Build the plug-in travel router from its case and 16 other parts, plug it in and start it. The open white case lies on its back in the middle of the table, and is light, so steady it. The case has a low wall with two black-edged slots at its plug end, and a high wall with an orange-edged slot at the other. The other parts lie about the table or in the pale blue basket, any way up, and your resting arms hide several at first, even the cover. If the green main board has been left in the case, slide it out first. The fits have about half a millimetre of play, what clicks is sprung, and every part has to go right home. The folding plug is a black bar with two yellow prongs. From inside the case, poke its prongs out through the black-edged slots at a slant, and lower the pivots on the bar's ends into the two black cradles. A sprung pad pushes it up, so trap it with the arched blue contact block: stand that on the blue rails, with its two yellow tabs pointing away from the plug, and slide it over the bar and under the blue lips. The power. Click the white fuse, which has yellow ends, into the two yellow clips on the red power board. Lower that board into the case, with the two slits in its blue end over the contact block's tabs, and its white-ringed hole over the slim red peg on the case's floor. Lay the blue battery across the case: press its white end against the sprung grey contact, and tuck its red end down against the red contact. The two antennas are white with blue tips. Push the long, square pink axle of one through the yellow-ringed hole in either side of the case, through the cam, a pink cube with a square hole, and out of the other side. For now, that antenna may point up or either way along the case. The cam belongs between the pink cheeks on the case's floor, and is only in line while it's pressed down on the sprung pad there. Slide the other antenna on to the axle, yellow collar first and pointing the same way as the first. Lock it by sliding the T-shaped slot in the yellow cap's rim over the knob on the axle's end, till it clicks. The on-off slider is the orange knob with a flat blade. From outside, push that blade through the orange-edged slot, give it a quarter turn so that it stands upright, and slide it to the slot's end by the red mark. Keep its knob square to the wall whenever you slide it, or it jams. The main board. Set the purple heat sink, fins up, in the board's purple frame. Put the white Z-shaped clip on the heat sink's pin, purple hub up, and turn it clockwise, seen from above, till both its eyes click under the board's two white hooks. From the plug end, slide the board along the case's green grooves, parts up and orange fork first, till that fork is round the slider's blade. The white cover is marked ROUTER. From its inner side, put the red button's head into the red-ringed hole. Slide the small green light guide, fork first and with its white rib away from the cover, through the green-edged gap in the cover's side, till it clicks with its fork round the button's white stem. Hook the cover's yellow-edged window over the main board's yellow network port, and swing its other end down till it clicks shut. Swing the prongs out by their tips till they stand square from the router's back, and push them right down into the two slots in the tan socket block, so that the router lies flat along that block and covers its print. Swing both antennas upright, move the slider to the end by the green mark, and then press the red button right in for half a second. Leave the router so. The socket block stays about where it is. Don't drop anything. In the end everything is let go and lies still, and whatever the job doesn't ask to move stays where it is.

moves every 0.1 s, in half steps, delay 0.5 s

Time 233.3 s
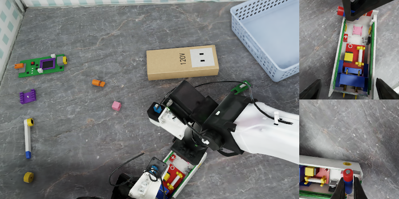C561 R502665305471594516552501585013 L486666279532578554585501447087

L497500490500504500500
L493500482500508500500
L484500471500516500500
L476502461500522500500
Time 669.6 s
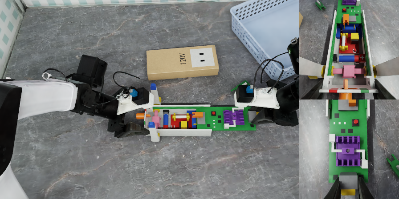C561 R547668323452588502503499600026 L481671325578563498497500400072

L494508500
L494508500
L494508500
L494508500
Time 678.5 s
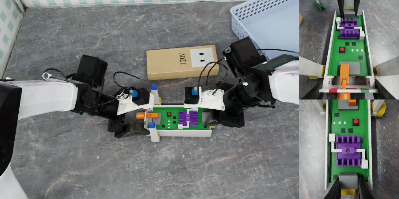C561 R519669323451587502503499600026 L481671324578563497496501400072

R490492499500498506490 L502500502500500498490
R490492499500500506490 L498500504
R492492498 L496502504500498500490
R494494498 L494504502
R494494498500500504490 L494506502500498502490
R496494498 L494508502
R496494498500502502515 L494506502
R496494498500502502515 L494506502
R500496498500502500511 L494508502
R529510510503508486500 L494508502
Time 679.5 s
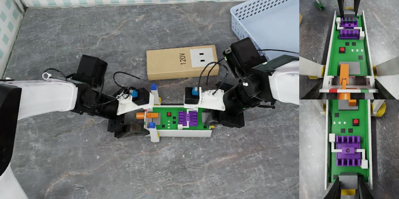C561 R519669323451587502503499600026 L481671324577563497496501400072

R537504512503510484500 L494506502
R541498514503510484500 L494508502
R551478511503510484500 L494508502
R561460511503508484500 L494506502
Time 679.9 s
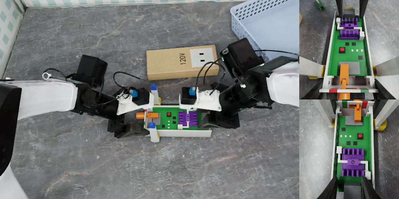C561 R514667322443582499499500600039 L481671324577563497496501400072

R563450509505508484500 L494508502
R557448509505506484500 L494508502
R564464505503512480500 L494506502
R576478502501520476500 L494506502
R598488493497530472500 L494506502
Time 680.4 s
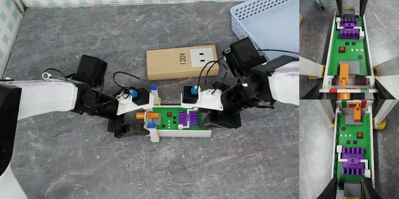C561 R516666322443582499501502600039 L481671324577563497496501400072

R613498486494538466500 L494508502
R605508484492536464500 L494508502
R607512480490538462500 L494506502
R611514476490540460500 L494506502
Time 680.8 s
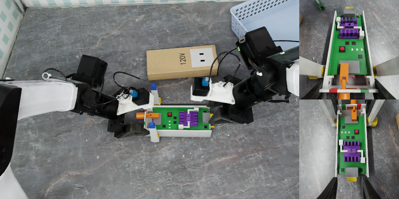C561 R521659322443582500504503600039 L481671324577563497496501400072

R605514476490538462500 L494508502
R607510472490540462491 L494506502
R610510468488542461491 L494506502
R600514469490536462493 L494506502
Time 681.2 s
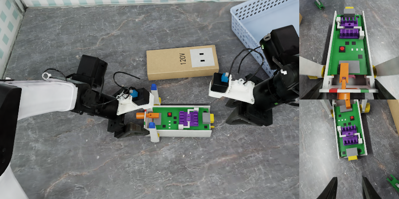C561 R531656320447584504517506598039 L481671324577563497496501400072

R604514462488540461500 L494506502
R608514454486542461500 L494508502
R598514459486538463500 L494506502
R600512453486538463500 L494506502
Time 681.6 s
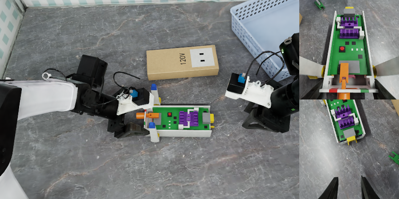C561 R542656316453588508533509594034 L481671324577563497496501400072

R601514447484540461500 L494506502
R593516449486536463500 L494508502
R595514443484538461500 L494508502
R597516435482542461500 L494508502
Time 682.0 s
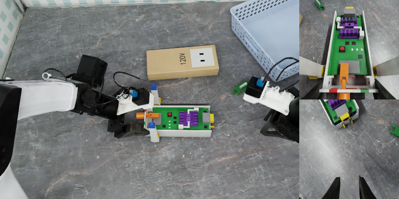C561 R552657311461592510549512586030 L481671324577563497496501400072

R589514443484536463500 L494506502
R591514435482538463500 L494506502
R590514429480540461500 L494506502
R583516435482534463500 L494508502
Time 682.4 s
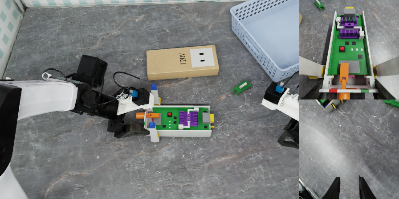C561 R560657305468594511563513577030 L481671324577563497496501400072

R578514430480534463500 L494508502
R574514432480534465500 L494506502
R576514428480536465500 L494506502
R563510445482526467500 L494506502
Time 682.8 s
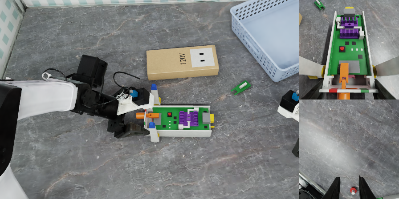C561 R568658298476597510576512564030 L481671324577563497496501400072

R557512449482520469500 L494506502
R554516453482518469500 L494506502
R553520451484518471500 L494506502
R552516455486516471500 L494506502
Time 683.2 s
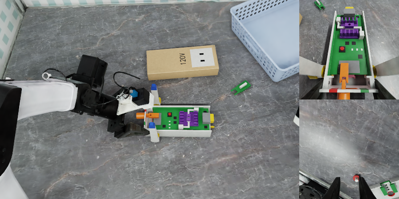C561 R574660290483598508586511550030 L481671324577563497496501400072

R550510465487514473500 L494506502
R547512471489510473500 L494506502
R543516476489508475500 L494508502
R543522476489506475500 L494508502
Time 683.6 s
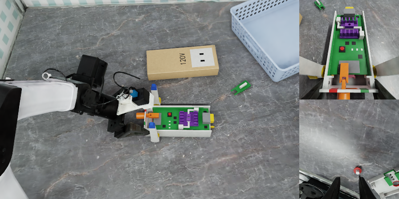C561 R577662285487599505590510542030 L481671324577563497496501400072

R543520482491506474500 L494506502
R543514484493504474500 L494506502
R543510486493504474500 L494508502
R543506486493504474500 L494506502
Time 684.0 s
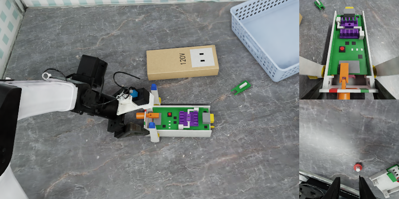C561 R578664283489599504592509538030 L481671324577563497496501400072

R543504486493504474500 L494506502
R541504484491504474500 L494506502
R541504484491504474500 L494508502
R537504484491504476500 L494506502
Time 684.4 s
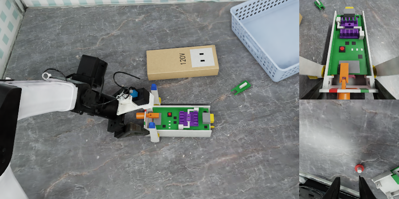C561 R578666282489599503592509537030 L481671324577563497496501400072

R533504484493504480500 L494506502
R525502487493502484500 L494506502
R519500489495502488500 L494506502
R512498493496500492500 L494508502
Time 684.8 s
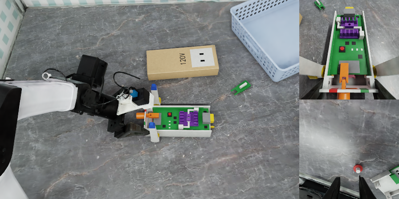C561 R579666282491600503593507537030 L481671324577563497496501400072

R506498496 L494506502
L494506502
L494508502
R498498504 L494506502
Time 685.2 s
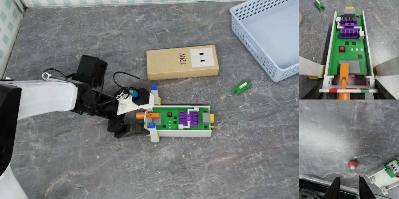C561 R582667281497600501594502535030 L481671324577563497496501400072

R498498504 L494506502
R498498504 L494506502
R498498504 L494506502
R498498504 L494506502
